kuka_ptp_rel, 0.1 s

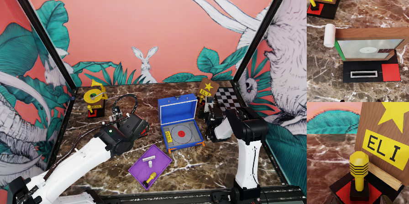R joints 6 125 43 70 4 2, 500 -272 54, 98 0 -21, 0 -100 0, 41. L joints -45 73 62 -53 -39 -53, 274 176 200, 68 20 -71, 29 -96 1, 31. Camera -86 54 827, 63 -3 -78, -6 -100 -1

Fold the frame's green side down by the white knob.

R: GRIP(42.2)
L: PTP_REL {A1 3.26, A2 0.56, A3 1.86, A4 -0.58, A5 1.95, A6 2.75}
L: GRIP(30.2)
